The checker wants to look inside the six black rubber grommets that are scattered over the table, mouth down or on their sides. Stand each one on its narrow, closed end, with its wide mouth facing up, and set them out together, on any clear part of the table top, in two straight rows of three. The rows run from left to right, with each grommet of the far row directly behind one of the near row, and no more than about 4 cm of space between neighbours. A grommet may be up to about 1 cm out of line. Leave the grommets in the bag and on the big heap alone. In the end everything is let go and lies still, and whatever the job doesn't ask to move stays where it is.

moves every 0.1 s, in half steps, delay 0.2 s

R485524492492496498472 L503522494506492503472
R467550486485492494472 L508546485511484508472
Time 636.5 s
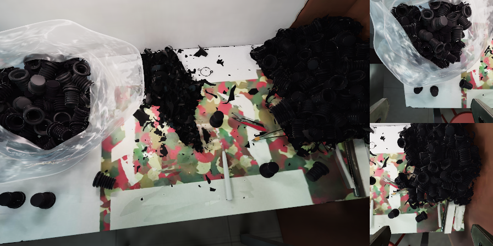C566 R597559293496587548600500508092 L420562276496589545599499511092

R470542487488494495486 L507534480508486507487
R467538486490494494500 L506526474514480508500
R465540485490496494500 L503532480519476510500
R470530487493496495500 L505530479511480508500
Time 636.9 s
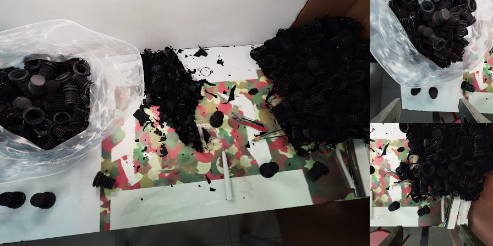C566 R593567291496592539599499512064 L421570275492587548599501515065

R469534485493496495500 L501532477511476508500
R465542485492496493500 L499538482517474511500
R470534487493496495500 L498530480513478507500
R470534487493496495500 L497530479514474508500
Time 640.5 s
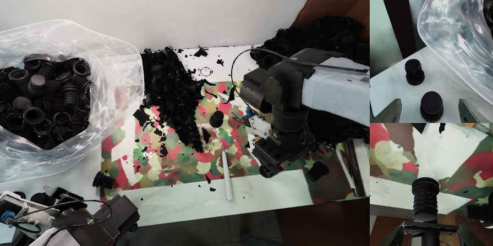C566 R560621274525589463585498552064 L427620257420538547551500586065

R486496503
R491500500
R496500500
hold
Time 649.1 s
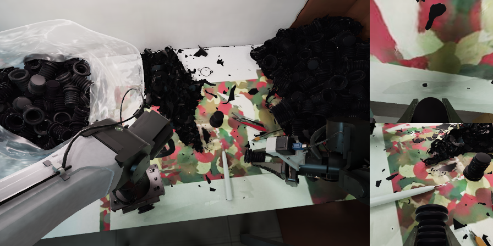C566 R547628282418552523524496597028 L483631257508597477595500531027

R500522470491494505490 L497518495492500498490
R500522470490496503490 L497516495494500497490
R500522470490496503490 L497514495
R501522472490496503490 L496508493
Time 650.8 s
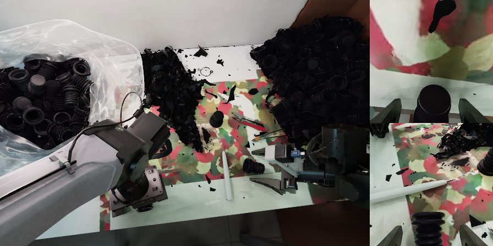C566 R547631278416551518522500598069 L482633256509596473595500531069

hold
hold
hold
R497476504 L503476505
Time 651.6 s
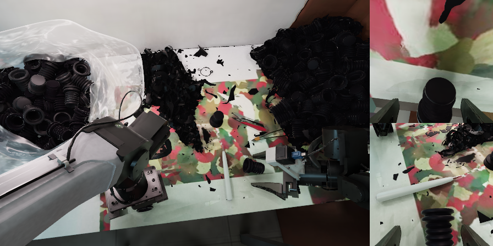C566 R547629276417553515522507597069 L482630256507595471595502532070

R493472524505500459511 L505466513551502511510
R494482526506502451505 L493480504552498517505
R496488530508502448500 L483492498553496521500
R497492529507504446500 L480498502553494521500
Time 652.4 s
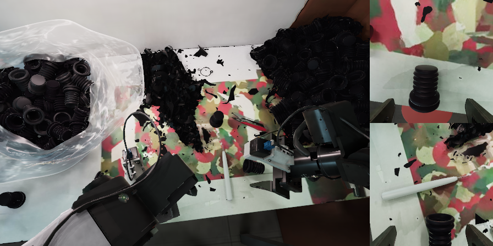C566 R545626275446584506519505598080 L484627255496598518596499528080

R507504526503506446500 L480494518561492519500
R505500527504506448500 L481492519562492518500
R505500527504506448500 L481490519562492518500
R505498527504506448500 L479492520561492519500
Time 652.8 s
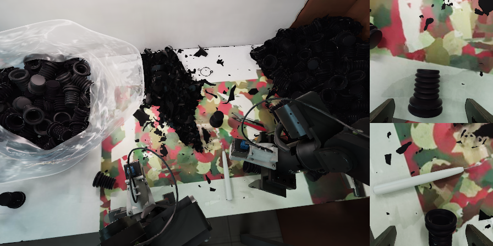C566 R546629275474596499519506598080 L484629255487588547596500528080

R504498525505506447500 L478496519562492521500
R506498524505504447500 L480496518562492521500
R506498524505504447500 L482494517563494520500
R504496525506502449500 L486490517556494515500
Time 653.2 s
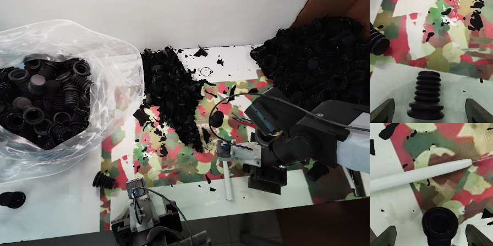C566 R547630275497600494520507598080 L483631255479573565596502529080

R503496526506502449500 L488488516549496510500
R500496525508500457500 L492488514536498503485
R497498524510500465500 L495492512523500501485
R498496522513500477484 L495492507514500501492
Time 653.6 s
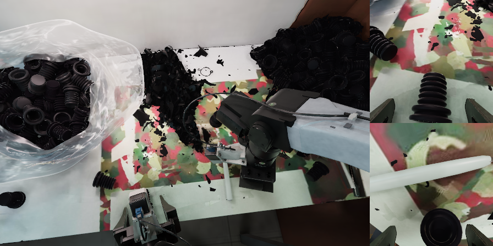C566 R548632275523597488522507597080 L482632257473556578595502531072

R495496521513500486484 L494492506511502503500
R494492519512498493492 L493492504509502504500
R493490517511498494500 L492494502507502505500
R492490515511498494500 L494494501507502505500
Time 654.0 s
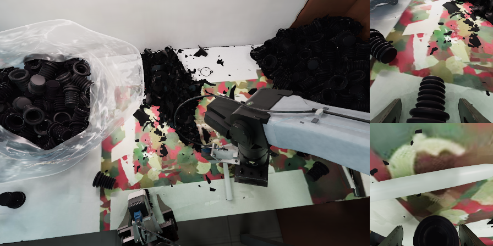C566 R548633276530595488523505597064 L482632257473553580595500532065

R492490515511498494500 L494494501505502504500
R492490515511496494500 L496494502505502504500
R492490514509496495500 L496496502
R494492510507498496500
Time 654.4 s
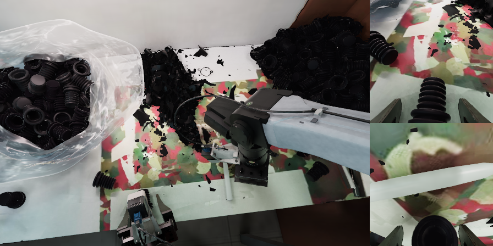C566 R548633277531595489523503597064 L482632258473551581595500532065

R498494505
hold
hold
hold
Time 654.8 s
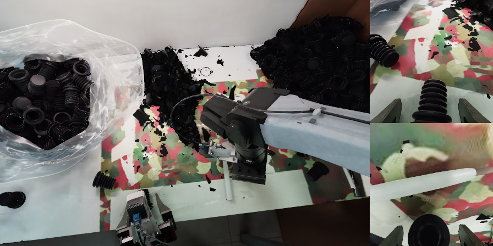C566 R548632278532594493522500597064 L481631258473550582595500532065

hold
hold
R497500499500500500460 L502500499500500500460
R500500500500500500460 L500500500500500500460
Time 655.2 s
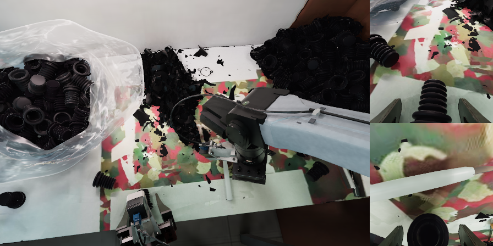C566 R548632278532594493522500597064 L481631258473550582595500531065

R499502498500500500478 L502500499499500498478
R500502500501500502485 L500502500499500498487
R500500500501500502485 L500502500500500500487
R500500500500500500485 L500500500498500501487
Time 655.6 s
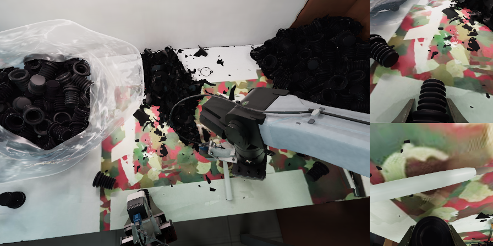C566 R547632278533594493522500598036 L481631258473550582595500531034

R497480504 L508478493
R495458507 L516458487
R493436508 L528434476500500491490
R495422507 L541416471503498480490
R496440505506500506490 L537436480505496475490
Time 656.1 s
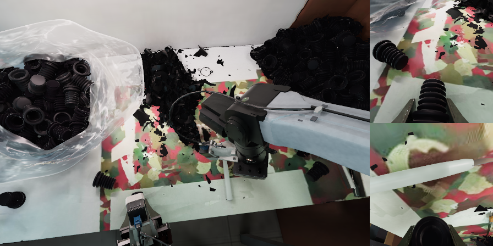C566 R548627278535593490522502598036 L480626254469548582595512529034

R495460507507500508490 L532466492503494471490
R497472506507500508490 L520484498502494478490
R497476504506500506490 L517486498500494484490
R497476504506500506490 L517486498499496485490
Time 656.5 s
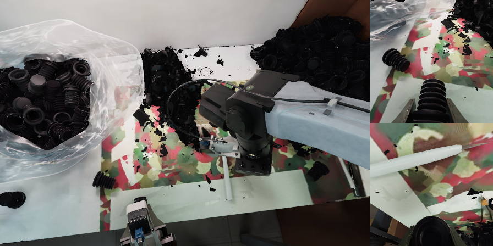C566 R547623278535593491522502598036 L482621253471548583595506529034

R497476504506500506490 L518488499499496485490
R497480504506500506490 L515490499500498487490
R497486504 L509494500500498491490
R499494503 L504498500
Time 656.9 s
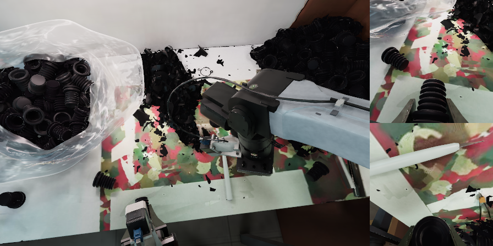C566 R547621278533594493522500598035 L484620253473550582595501531034

hold
hold
hold
R487502500503502510490 L499500510489504501490
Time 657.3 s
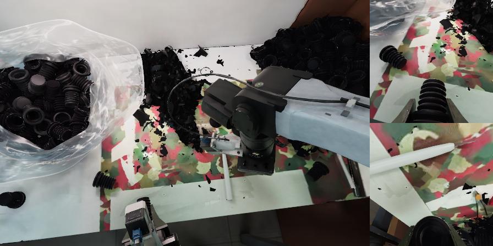C566 R547620279532594493522499598035 L484620253473551582595500531034

R470502500509506520490 L497500520478508501490
R458502498514508534490 L491502525466516505490
R458506489513512541490 L478510526457522517490
R460512476509512541490 L469522519452526524490
R458516473507512542490 L470530516447530524490
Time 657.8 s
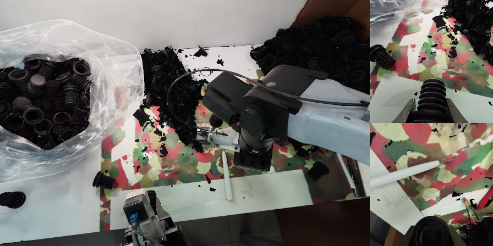C566 R540618282513599505526491596035 L486616258482563575596494528034

R458518473507512542490 L474534514446532522490
R457518471507512542490 L479532511444532519490
R459518470507512542490 L488528511446532513490
R459518470504512541490 L499518514447532506490
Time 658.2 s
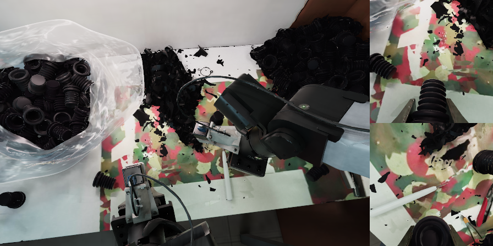C566 R533618283491598516533488594035 L482619262483577561598505521034

R461520471504512541490 L501514518447532504490
R461520471504512541490 L500516516447532504490
R463522470503510539490 L501522515446532505490
R463522470503510539490 L502524512445532503490
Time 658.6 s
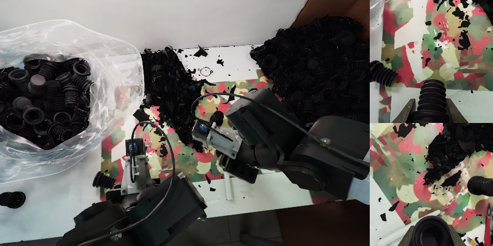C566 R525617283467590528542487590035 L481618266488590543599509510034

R466524471503510539490 L503522514445532500490
R468526470503510539490 L504520516447530499490
R470532471503512539490 L504522516446530497490
R471536472503512539490 L502522517448528496490
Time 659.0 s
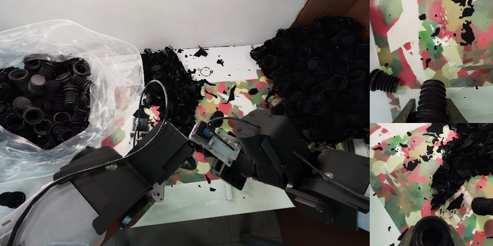C566 R517616283447575540549488586035 L480619270489598519599512496034

R488552474502512538490 L502528512447528495490
R504570478500512534490 L504532511449526494490
R520594478494512519490 L506538503449526494490
R523598476490510507490 L505542497451524493490
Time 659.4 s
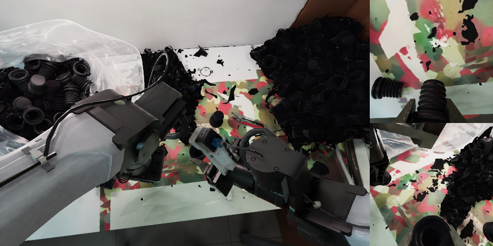C566 R510615282428547551556495583035 L479621274489599492598509482034

R521576480489506501490 L506536494464518492490
R519562481489504497490 L506534494471514493490
R518554483490502494490 L503530494477510495490
R516554484491502491490 L502534495477508495490
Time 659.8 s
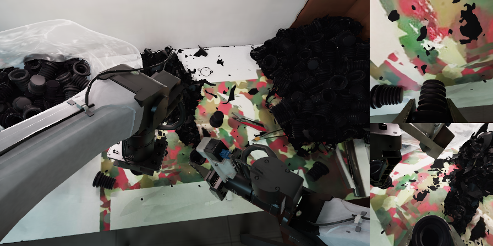C566 R510621281427543553558499582035 L480624274489597478596505473034

R516550484491502491490 L498530492480506497490
R516544484492502493490 L498530492485504497490
R516540482492502493490 L498530492487502498490
R516540482492502493490 L497532495487500498490
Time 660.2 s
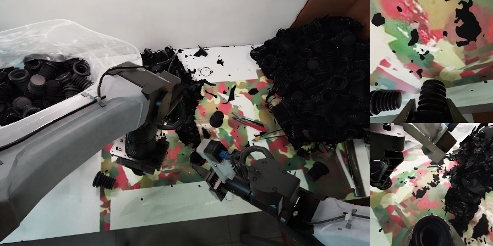C566 R510623281427543553558499581035 L480626274489596473595502470034

R516540482492500493490 L496532493488500500490
R516540482493500490490 L496528493490500499490
R513532486493500492490 L496524493490500499490
R507516492 L496524493490500499490
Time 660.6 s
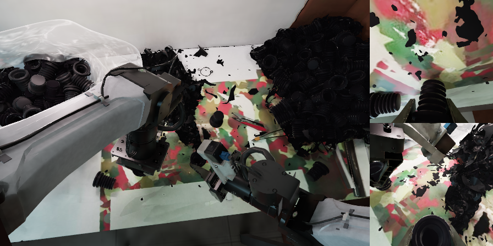C566 R512626280428546552558500581035 L480627274489595472595502469034

R505510497 L495524491490500499490
R502504499 L495524491490500499490
R502504499 L495520491491500500490
R502504499 L495514491493500499490
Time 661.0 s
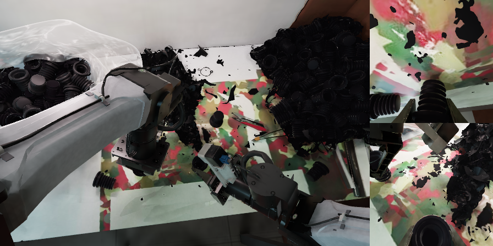C566 R512627279429547552559500581035 L480628274490595471595501469034

R502504499 L496508493
R502504499 L496506493
L497504495
L498502496
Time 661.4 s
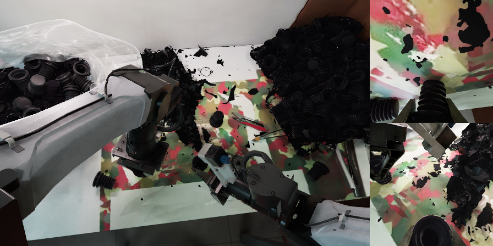C566 R512627279429547552559500581035 L480629273490594468595499469034

hold
hold
hold
R502502499500500500529 L499502498499500503531
R502502499500500500529 L499502498499500503531
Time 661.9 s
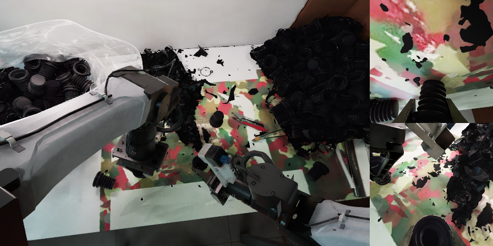C566 R512627279429547552559500581035 L480629273490594468595499469034

R500500500500500500519 L502502499500500500518
R495488503
R494486506
R494488506
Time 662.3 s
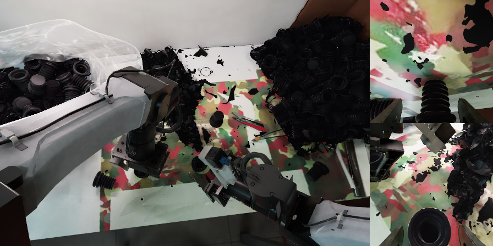C566 R513630279429549551559500581064 L479630273490594468595500469063

R500464500 L504474503
R506442494 L506450506
R528420494501510506500 L492434498511498496500
R548416492498518508500 L482428496528498489500
R561448494492530507500 L460438476536498487517
R564472500488536507500 L441450466540498490517
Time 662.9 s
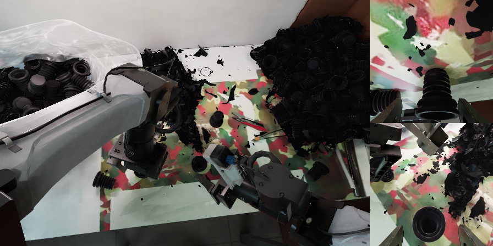C566 R518621277432552552561501579064 L478626270490594468595500469063

R549494503489532504500 L444470473531498494508
R551500502486534503500 L436480474528500496500
R556500502484538504500 L428486476532502496500
R547496502489534504500 L435482481529502498500
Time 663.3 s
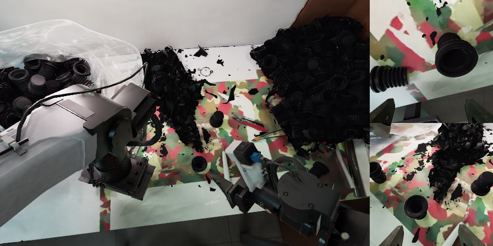C566 R526618276440555559573506568064 L471621264498598483596497471080

R549492503489536506500 L433478486531504499500
R556498503486538503500 L427484487535504497500
R546494505489534506500 L433486486527502499500
R549490506490536507500 L431484490531504499500
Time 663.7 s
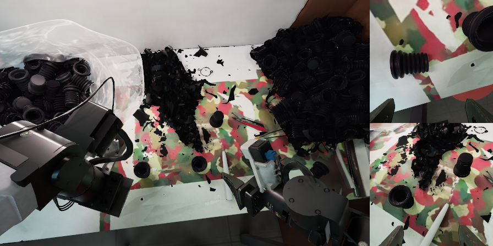C566 R535619275452561563583510554064 L460621259502600497596497473080

R557494505487542505500 L426488490533506498500
R545488507490534507500 L440488490527506499500
R543482513491538509500 L442486493530508500500
R552480513489542508500 L433488493533508498500
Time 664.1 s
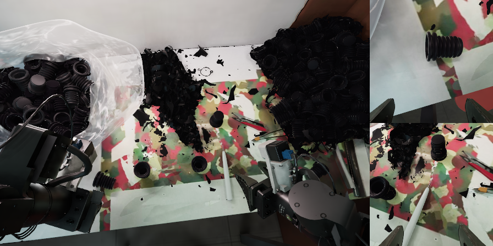C566 R544621273464568564592514537064 L448619256505599513597499474080

R560476515489548508500 L423488485537508496500
R559466520491552512500 L428486489540512494500
R559466520491554512500 L436488491537516493500
R562470518491554512500 L443490492537520493500
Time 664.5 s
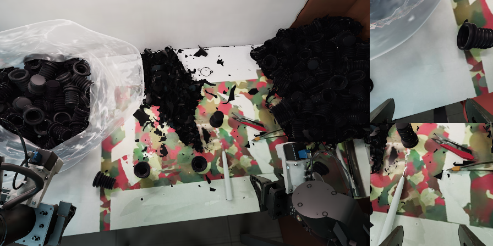C566 R553623272478575563597514518064 L435619254506596529598500480080

R560470518491554512500 L452490499542522493500
R560472518490554510500 L455486504545524494500
R557472517491552509500 L460484510546526493500
R554474516491552509500 L463480516548526497500
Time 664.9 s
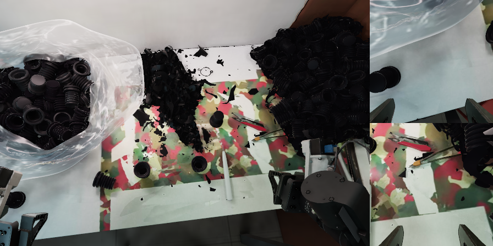C566 R565622271495581558599514490064 L423619251509589545599499483080

R551478513489550508500 L467484518548524497500
R550480512488550507500 L468482520550520496500
R544484510488550507500 L469480522551518497500
R539486509486548508500 L469478523551516497500
